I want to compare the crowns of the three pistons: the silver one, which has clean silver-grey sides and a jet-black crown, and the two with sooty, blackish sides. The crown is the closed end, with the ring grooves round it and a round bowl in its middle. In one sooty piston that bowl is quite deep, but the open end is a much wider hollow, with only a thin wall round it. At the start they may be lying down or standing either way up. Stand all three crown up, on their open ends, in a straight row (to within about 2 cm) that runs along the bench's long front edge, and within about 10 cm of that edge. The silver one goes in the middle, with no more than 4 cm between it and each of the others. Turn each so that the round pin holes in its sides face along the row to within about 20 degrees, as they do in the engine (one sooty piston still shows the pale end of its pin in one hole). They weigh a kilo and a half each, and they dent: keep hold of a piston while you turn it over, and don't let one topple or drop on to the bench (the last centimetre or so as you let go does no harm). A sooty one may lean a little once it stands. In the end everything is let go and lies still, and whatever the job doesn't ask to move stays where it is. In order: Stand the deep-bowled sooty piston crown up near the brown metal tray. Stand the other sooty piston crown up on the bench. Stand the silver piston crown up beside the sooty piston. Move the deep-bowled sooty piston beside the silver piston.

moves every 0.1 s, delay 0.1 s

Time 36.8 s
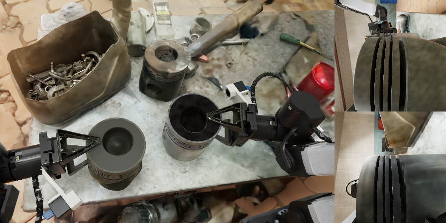C560 R538617312400507506508600503060 L483618296596503529497600499059

R493509473494481500490 L498504505497496500490
R494509472494481500490
R496509473494483501490 L501498498
R497508474493484501490 L501497497
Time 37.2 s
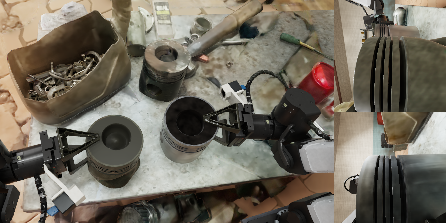C560 R536617311400508502508600504060 L482621298594505534496600495059

R498507476493485501490 L502496497
R499507477493485501490 L502496497502503500490
R499508477493485501490 L501496497502503500490
R499508477493485501490 L501496497502502500490
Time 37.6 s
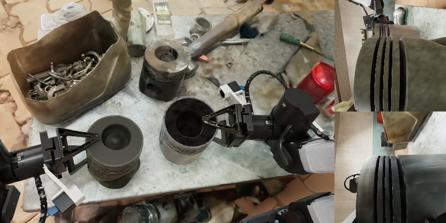C560 R536617310400508500508600504060 L482621298594505534497600494059

R499507478494486501490 L501496498502502500490
R500503480495488501490 L501496498
R501500483497490502490 L501496499
R501499486498492502490 L501497499
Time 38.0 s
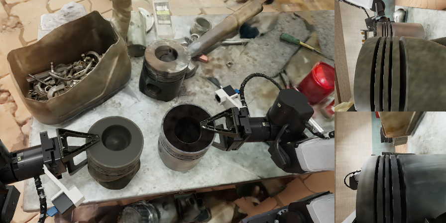C560 R535619308401509494509600501060 L482621298594505533497600494059

R501499489498494501490 L500497500
R501499492499496501490 L500497501
R501499495499497501490 L500498501
R501499497
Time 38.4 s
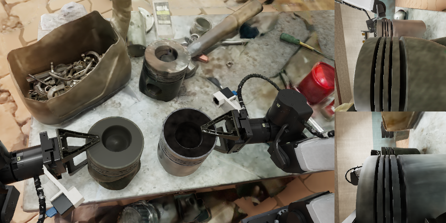C560 R535619305401507488507600500060 L482620298594505532497600495059

hold
hold
R500502501
R500502501
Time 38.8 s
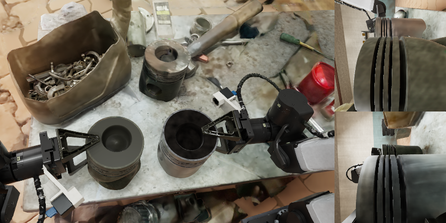C560 R535618304401506486506600501060 L482620297594505532497600495059

R500502501
R500503501
R500503501
R496507500 L500508501500498500490
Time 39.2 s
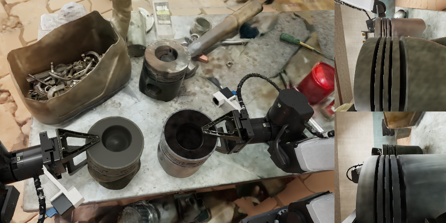C560 R535618304401506486506600500060 L482620297594505532497600495059

R492510499 L501516500
R489515498 L501520500500497500490
R490515499 L500524500498496500490
R493511502502504500490 L499520499497496500490
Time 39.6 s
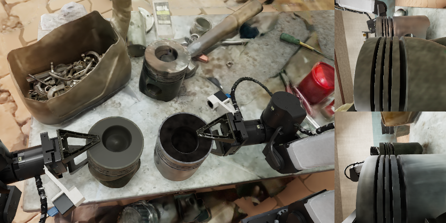C560 R533622303402506484507600498060 L482622298594504533496600497059

R496507504503505501490 L499516499498496500490
R497505505504505501490 L500515500499497500490
R498503504504504501490 L500515499498497500490
R499504502503504500490 L500517498497497499490
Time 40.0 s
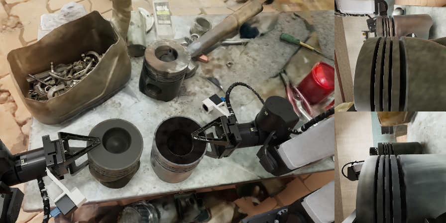C560 R531625303401506484507600498060 L482625298594504534496600498059

R499505502503504500490 L500516498497497499490
R499505502502504500490 L500514498498497500490
R499508502501504500490 L500509498499497500490
R499507502503504500490 L500507497
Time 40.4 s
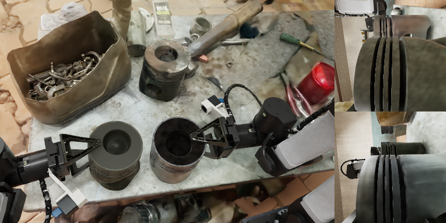C560 R531627303402507484507600497060 L482628298594505534497600495059

R499503503505504501490 L500507497
R500502503504504501490 L500507497
R500501503503505501490 L500507497
R500501503503505500490 L500507498
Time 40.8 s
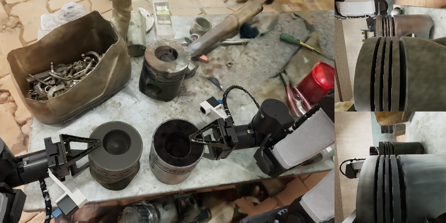C560 R531628303402506483507600498060 L482628298594504534497600495059

R500501503503505500490 L500506498
R500501503503505500490 L500506499
R500501503502505500490 L501506499
R500501504502505500490 L501506499
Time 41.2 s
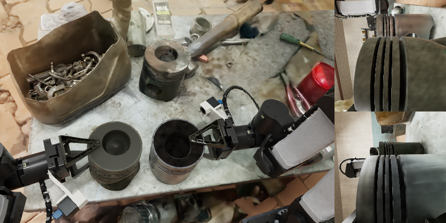C560 R531628303402506484506600499060 L481628298593504536498600495059

R500500504502504500490 L501506499
R500500505502503500490 L501505500
R500500504501503500490 L500506500
R500500504 L500506500
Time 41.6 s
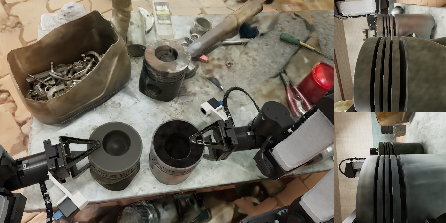C560 R531628303401506484506600499060 L482628298593503535498600497059

R500500504 L500506500
R500500504 L500506500
R500500503 L500506500
R500500502501501500523 L499506500497499500521
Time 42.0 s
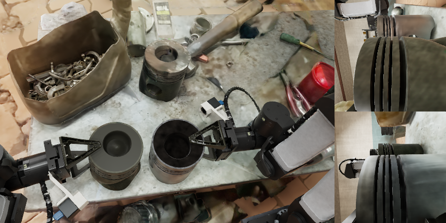C560 R531628303401506486506600500060 L482628297594503535497600498059

R500500501501500500523 L499507501496499500521
R500500500500500500520 L499506501496499500519
R501504497497498499500 L498505500491499498500
R501506497495498498500 L498506501489499498500
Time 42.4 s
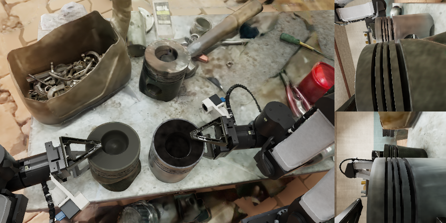C560 R530626304401505488505600505081 L482628297594503535495600505079

R501507497495499498500 L498506501489499498500
R501507497495499498500 L498505500490499498500
R501507498494499498500 L499502500493500498500
R501508498494499498500 L500500499495500498500
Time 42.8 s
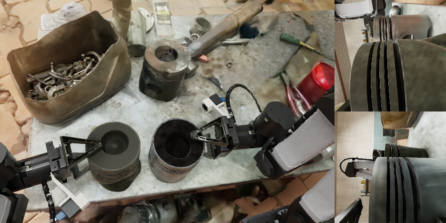C560 R530626304401505487504600506081 L482630298593504536496600499079

R501507498494499497500
R501506499495500498500
R501505499496500498500 L500498499
R501503499497500499500 L500498498
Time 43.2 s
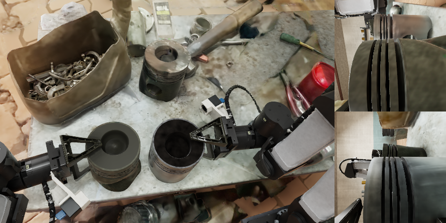C560 R530627304401505487505600503081 L482630298593505537497600495079

R501503498497500499500 L500498498
R500502498 L501499498
R500502498 L501499498
R500502498
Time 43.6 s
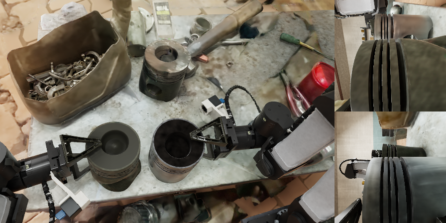C560 R530627304401506487505600502081 L482630298593505537497600495079

R500502498
R500502498
hold
hold
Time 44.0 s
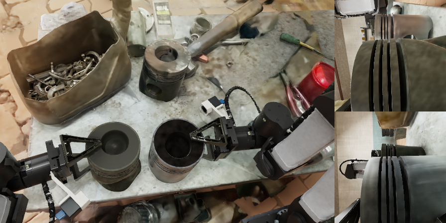C560 R531628304401506487506600501081 L482629298593504537497600495079

hold
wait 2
R509497502501501500500 L491499497
R517496504501503500500 L483498495
R525494505501505498500 L471497493
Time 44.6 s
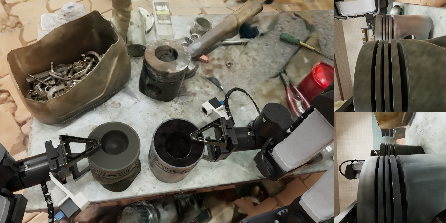C560 R532628304401506488506600499081 L481629297593504536497600496079

R527492505502506497500 L464497493
R523493503502504496500 L465497501494497499500
R518499501498503494500 L468497510489494498500
R512497504498502493500 L473496519485492497500
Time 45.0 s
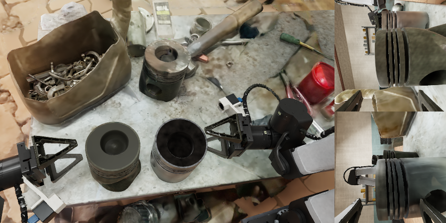C560 R540625307400509498509600500082 L470626296592503539498600496079

R507496507496503491500 L474496526483490496500
R504496511492505487494 L475496526481488495500
R503496514490508483494 L474496527479487494500
R503494519489510478492 L472494527479485493500
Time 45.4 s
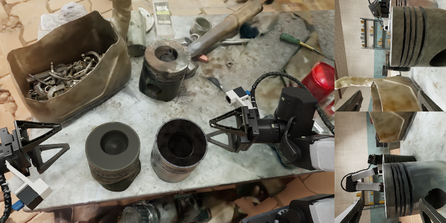C560 R541622311401517502517599500078 L463622302589505544502599486079

R503493521488511476495 L470491528479484493500
R503493521487512474493 L474494523481485494500
R504494518487512473495 L477495520484487495500
R505493517487513472493 L484499515488490497500
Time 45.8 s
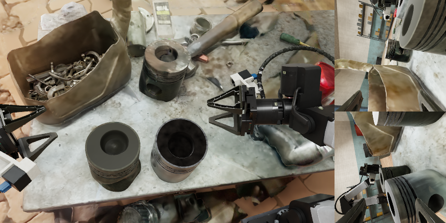C560 R541616320408537511536593489069 L456618308584507553509596472079

R506492518488513472495 L488502512491493498500
R502497520487514472500 L491503509494494499500
R500503521486514472500 L492502508496495500500
R496508522486515472500 L492501509497495501500
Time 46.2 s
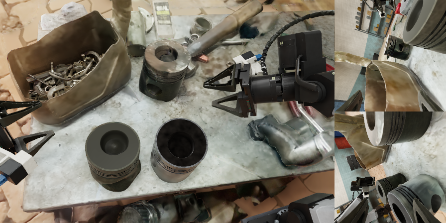C560 R539612329421559517555580478064 L454618309583509555513593466079

R495508524487515472500 L492501508498495501500
R495506525488516472500 L493500507499496501500
R495504525489516472500 L496500505
R496503524490516472500 L498500503
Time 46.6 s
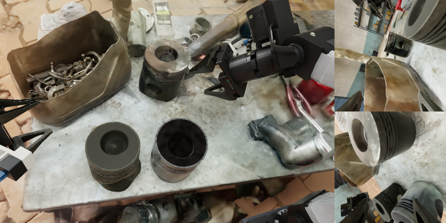C560 R533613339440578517570561463064 L453618311581510558514592464079

R497504523490516472500
R500504520490516473500
R503504515490514474500
R507503509491512477500
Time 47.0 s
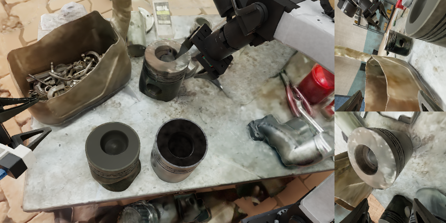C560 R526614350461591517576542450064 L452618311580511559514592465079

R508502504491510480500
R510502500492509482500
R510501498493507484500
R510502496494506486500
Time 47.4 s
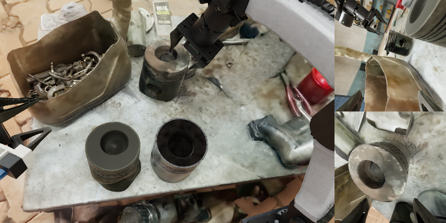C560 R524614356476596515576528442064 L452618311580511559514592464079

R509501494494505488500
R508500495495504488500
R507500497495504489500
R507500497495504489500
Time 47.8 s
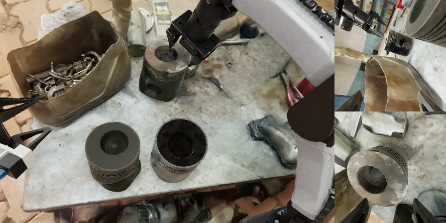C560 R523615358484598513575521438064 L452618311580511559514592464079

R509501493495503490500
R511501490496502491500
R511500488496501493500
R509499490497501494500
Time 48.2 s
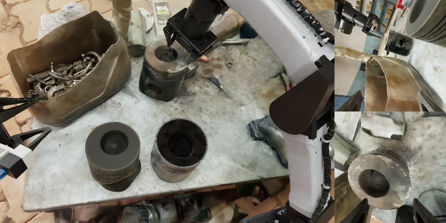C560 R523615359489599512575516435064 L452618311580510559514592465079

R508498492498501495500
R508498493498500495500
R506499494498500496500
R504500496499500497500
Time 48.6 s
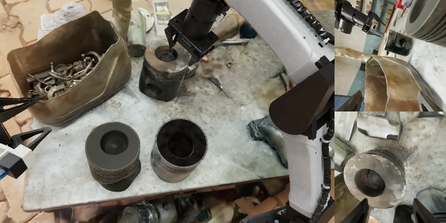C560 R524615358491599510575513435064 L452618311580511559514592465079

R503502497
R501502499
R501502499
hold
